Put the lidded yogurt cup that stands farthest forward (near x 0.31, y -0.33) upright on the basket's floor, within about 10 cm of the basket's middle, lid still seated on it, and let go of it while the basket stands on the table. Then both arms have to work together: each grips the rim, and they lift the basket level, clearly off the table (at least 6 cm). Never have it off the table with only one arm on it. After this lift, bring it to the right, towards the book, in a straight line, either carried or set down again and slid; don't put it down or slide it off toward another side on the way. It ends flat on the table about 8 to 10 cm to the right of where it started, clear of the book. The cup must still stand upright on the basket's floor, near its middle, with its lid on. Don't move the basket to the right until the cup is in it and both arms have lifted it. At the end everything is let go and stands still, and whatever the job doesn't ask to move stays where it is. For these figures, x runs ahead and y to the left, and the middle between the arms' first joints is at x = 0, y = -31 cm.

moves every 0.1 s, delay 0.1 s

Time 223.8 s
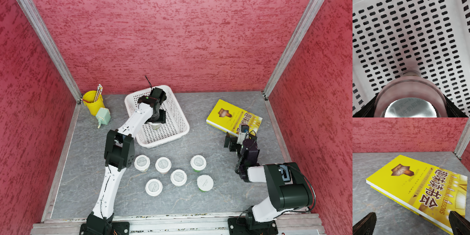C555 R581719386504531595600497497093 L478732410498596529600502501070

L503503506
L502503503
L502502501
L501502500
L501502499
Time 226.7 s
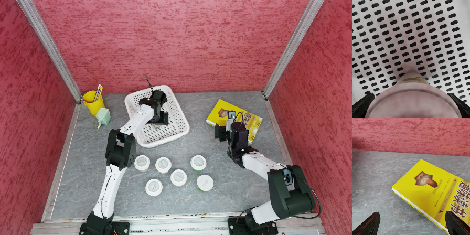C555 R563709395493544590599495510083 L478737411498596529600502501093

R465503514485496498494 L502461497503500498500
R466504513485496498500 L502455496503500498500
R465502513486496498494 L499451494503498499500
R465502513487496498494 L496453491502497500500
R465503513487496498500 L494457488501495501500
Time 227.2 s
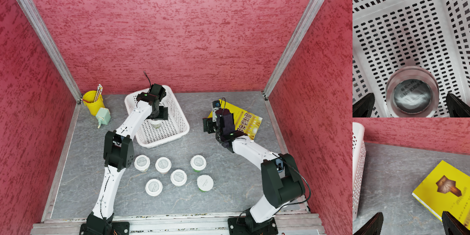C555 R548708402487556581598495519074 L478724410499595533600500501093

R463505513487496498494 L481465489503491502495
R462506513486495498494 L470472490505488502495
R464506512487495498500 L463478492505487503493
R463507511487494498494 L458487501508485502493
R464509509486494498494 L454497509510484502493
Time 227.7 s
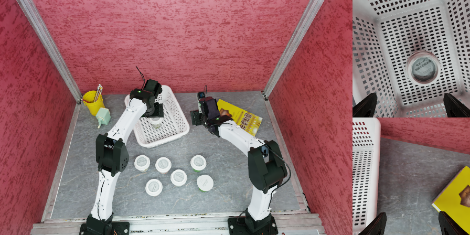C555 R533708409483567572596495526066 L472710405495593535599502510085

R465509508487494499500 L454506509509485502493
R473509502489496499500 L467504511508488501493
R478509499490496499494 L475501512509490501493
R481508499491497499494 L480500510509492501493
R481506502492497500500 L480501506507492501493
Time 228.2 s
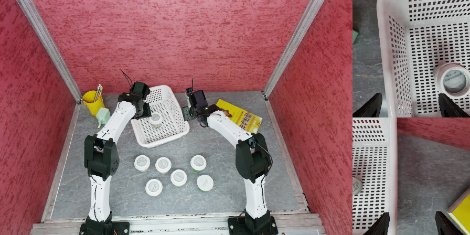C555 R522711414481575563595497532057 L458712404487591540597503525073

R483506501493497500500 L480500507507493501493
R485505499494497500500 L482499508506493501493
R487505498494498500500 L484500506505494501493
R487503499495498500500 L485501505505494501493
R487503499495498500500 L485502504504495501495
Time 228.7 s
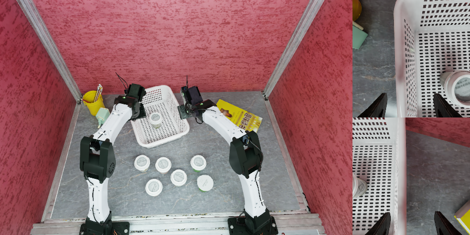C555 R517712416480578559594498535056 L453713405485589543595502530060

R487504499496498500500 L485501504504495501500
R489504498496498500500 L487500505504495501500
R491504497497498500500 L490500504504496501500
R493502497 L492499504503497501500
R494501498 L494499504503497501500
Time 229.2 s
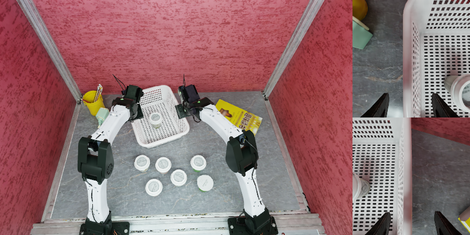C555 R515713416480580556593498536056 L450713405483588544594502533056

R494500498 L494499504502497501500
R494500499 L494499504502497501500
R495500499 L494499503502498501500
R496501499 L495500503
R498501499 L496500502
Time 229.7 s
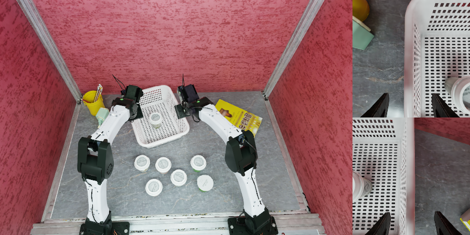C555 R513713416479581555593499537056 L449713405482588545594502535056

L498501501
hold
hold
hold
hold
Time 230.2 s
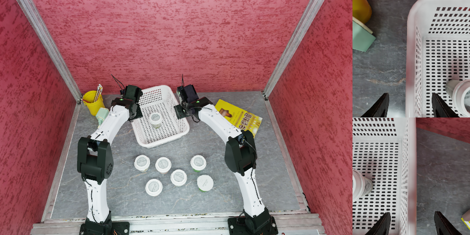C555 R513713415479581555593499538056 L449713406481587545594502535056

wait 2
R499509503500501500500 L499509504
R497516506 L498517507
R496517506 L498519508
R496518506501501500500 L499523507
R497513505 L501526507
R497511505 L502529505498502500500
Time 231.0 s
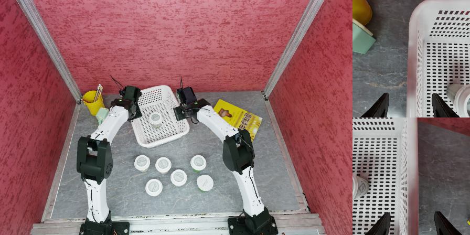C555 R512719416479582553593500537056 L447715407481586547593500536056

R499513503501501501500 L502529505497502501500
R500513501 L501527504497502501500
R501515500 L502525504496502501500
R501516500 L501527502496502501500
R501517499 L501528502496502501500
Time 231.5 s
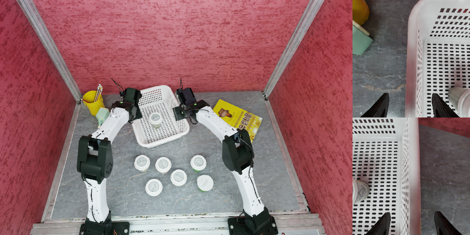C555 R511720418478581555593500536056 L447718408481585548593500537056

R501518499 L501530501496502501500
R501515499 L501527502496502501500
R501512500500501499494 L502524502496502501494
R501509500500501499494 L502521502496502501494
R501508499500500499488 L502520501496502501488
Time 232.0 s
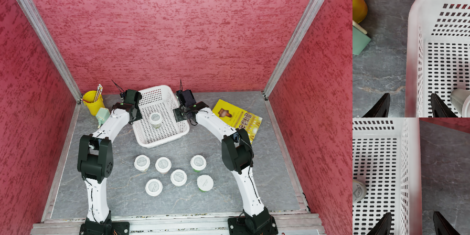C555 R511723418478581555593501536052 L447720408481585549593499537052

R501507499500500499488 L502520500495502501488
R502507499500500499488 L502520500495502501488
R502506499500500499488 L501518500496502501488
R502504499500500499488 L502509500498502500488
R501501501501500499488 L502500501500501499488
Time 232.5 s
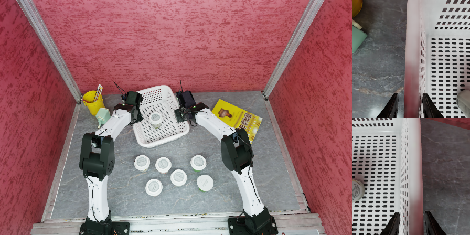C555 R511725417479581554593501536030 L447726408481587545593502536030

R501499501501500500488 L501498501500501499488
R501499501501500500488 L500498500500500500488
R502499500500500499489 L499498500500500501489
R502499500500500499494 L499498499500500501494
R502499500500499498494 L499498499500500502494
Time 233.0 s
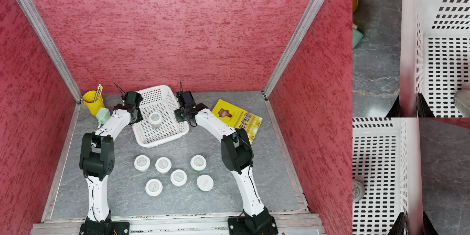C555 R511725417478581554594502535020 L448726409483587546594500535020

R502499500500499498494 L499498499500501502494
R502499500500499498504 L499498499500501502504
L499498499
L499498499
L498498499
L497498499
L498498499
L498498499
L498499499
L498499499
L498499499
L497499499
L497499499
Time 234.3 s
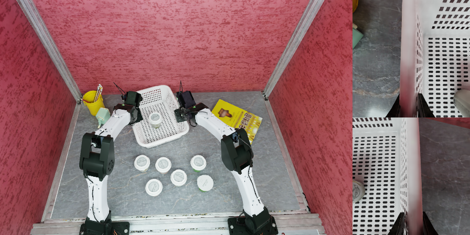C555 R511725417478581554594502535020 L448726409483587546594499535019

L498499499
L498499499
L498499499
L498499499
L498499499
L498499499
L498499499
L498499499
L498499500
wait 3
R501491500 L499489500
R501481500 L499479500
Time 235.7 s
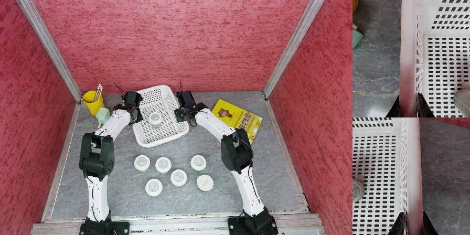C555 R511725417478581554593501535020 L448726409483587546594500535020

R501465500 L499463501
R500453501 L499450502
R500449501 L499446502
R500452499 L498449498
R499474497 L497470495497499501500
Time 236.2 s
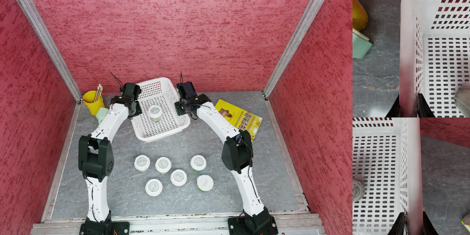C555 R512709419479580556593500536020 L448710410483586548594499534020

R499493495 L498490494496499501500
R499508495496501500500 L499504494495499501500
R498512496496501500500 L498508495496498500500
R499510498 L499506498497498500500
R499508500 L499505500
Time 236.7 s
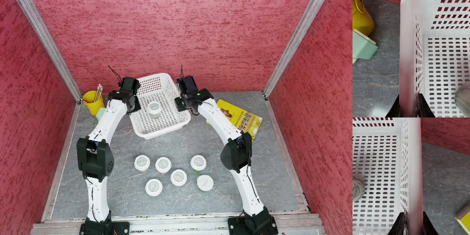C555 R511702418478580555593500537020 L448704409483586548594500534020

R499507500 L499505500
R500507501 L500505502
R500505502 L500505502
R500504502 L500503502
R500501502 L500501502
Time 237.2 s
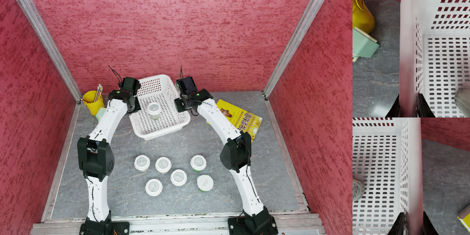C555 R511704417478582553593501537020 L448705409482587546594502534020

R500499502 L500499502
R501498502 L501499502
R501498502 L501499502
R501498501 L501499502
R501498501 L501499502
R501498501 L501499502
R501498501
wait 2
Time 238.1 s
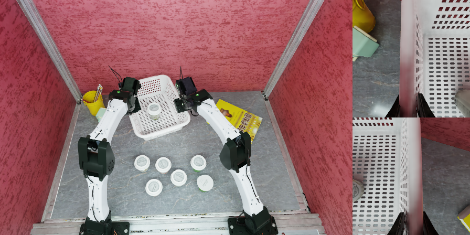C555 R511705417479582554593500536020 L448705409482587545594502535020

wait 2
R501498500
R501498500
R501498500
R512497500 L512498500
R523497500 L524497500
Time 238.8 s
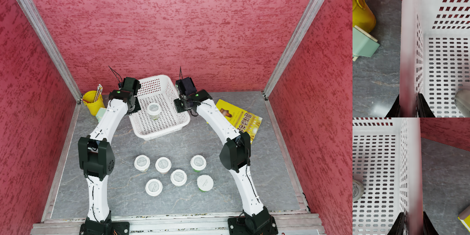C555 R511705418479581554593501536020 L448705409481587545593502536020

R537496500 L537497500
R547494500 L547496500
R541493501 L541496500
R535502501501496501500 L536505498
R531512501501495502500 L532514497
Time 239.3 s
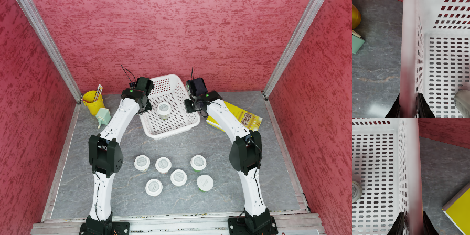C555 R525706418483582555595499532021 L461706410482587546594501535020

R523515500500495503500 L526515497
R516521502500494502500 L518523498
R508520504502494502500 L510523500
R504521504503495502500 L506524500
R502512503502495502500 L504516500
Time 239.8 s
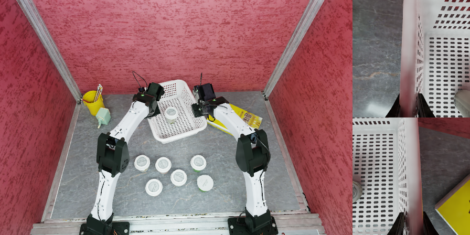C555 R533716417482583553595500532021 L469716410481588544594502535020

R501507504503495502500 L503512501
R500504505503495502500 L503509501
R499507504503495502500 L502511500
R498506503502495502500 L501510499
R497502504502495502500 L500507499
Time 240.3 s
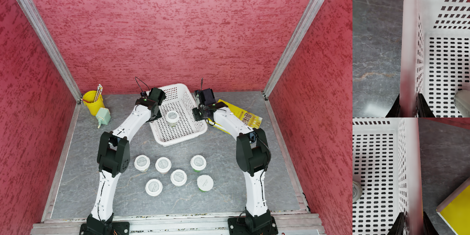C555 R534722417482582554595500532021 L471722410482588544594502535020

R497502504502495502500 L499506499
R496503503502494503500 L499506498
R495506502501494503500 L498508497
R495507502501494503500 L497509496
R494504502501494503500 L497505497
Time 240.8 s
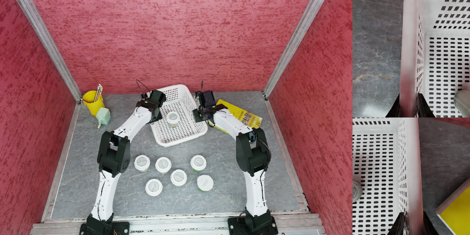C555 R535725417483582555595498531021 L471725410482587545594501535020

R494502502500494503500 L497504497
R494502502500494503500 L497503497
R494502502500495503500 L497504497
R494502502500495503500 L497503497
R494502502500495503500 L497503497
R494502502500495503500 L497504497
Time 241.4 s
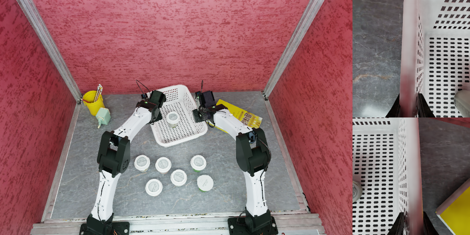C555 R535725417483582555595498532021 L471725410482587546594501535020

R495502502500495503500 L497504497
R495502501500496503500 L498503497
R496502500500497502500 L498503497
R496501500 L498502497
R496502499 L498502497
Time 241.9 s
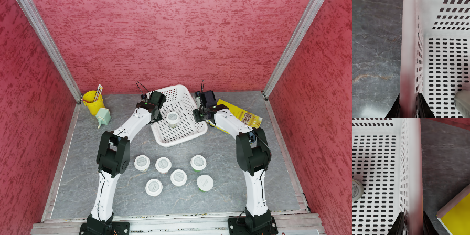C555 R534725418480581555593499536021 L471726410482587546594500535020

R497501499 L499502498
R497501499 L499501499
R497501499
R498501499
R499501499
hold
R499501499
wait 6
R500501499499501501535 L500501499499501500536
R500501499499501501535 L500501499499501500536
R500500500499502501522 L504501501500500497522
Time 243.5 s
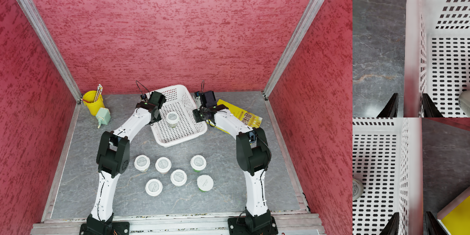C555 R534726418479581555593499537044 L469726409478587545594506535043

R499497501500502502500 L511500505502500493500
R499495501500502502500 L513499505503500492500
R499495501 L513499505503500493500
R500479499 L512484503502500493500
R501463497 L510468499501500495500
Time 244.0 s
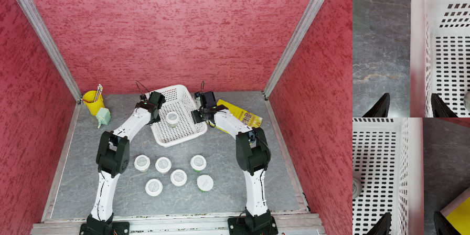C555 R534727417479582554593499537055 L468726409478587544594506535054

R503447491 L511452491501500497500
R505433485503501502500 L512443483
R505442485503501502500 L507459481
R503453491504500502500 L506470483
R501468497504500502500 L502478489
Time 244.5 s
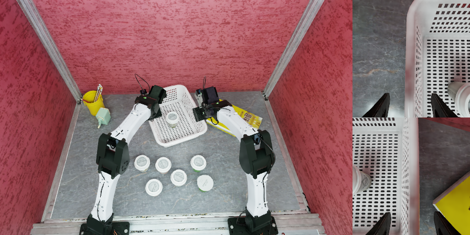C555 R536716414480583552593500536055 L471715407480587544594503535054

R500480498 L501483494
R500482499 L502482496503500499500
R499481500503500501500 L502482498503500498500
R499481500503500501500 L503482499504500498500
R499481501504500502500 L503487499503500499500
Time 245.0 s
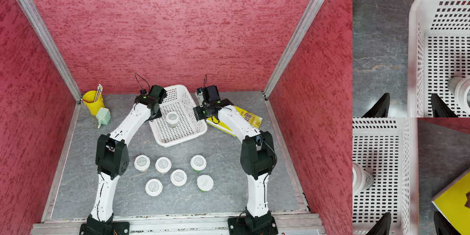C555 R536714413480583552593500536055 L471713405480588544594504535054

R499485502503500502500 L503493500
R499492502
R499500502 L499502501
R500505500 L498503501
R500505500 L498503501
